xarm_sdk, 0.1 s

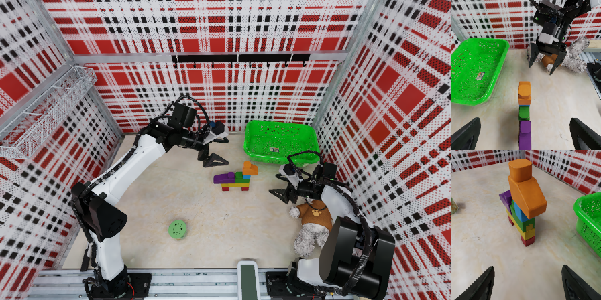R 313 -264 152, 46 78 -42, 86 -51 -1, 71. L 365 -66 299, 0 -88 -47, -100 2 -5, 92. Camera -52 -69 805, 64 0 -77, -1 -100 -1
right.set_servo_cartesian([313.4, -264.3, 152.2, -178.8, -65.0, 58.5])
right.set_gripper_position(646)
left.set_servo_cartesian([364.9, -66.1, 298.6, -174.3, -62.0, -96.5])
left.set_gripper_position(838)

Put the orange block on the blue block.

right.set_gripper_position(650)
left.set_servo_cartesian([366.6, -66.1, 289.1, -176.5, -61.1, -94.1])
left.set_gripper_position(850)
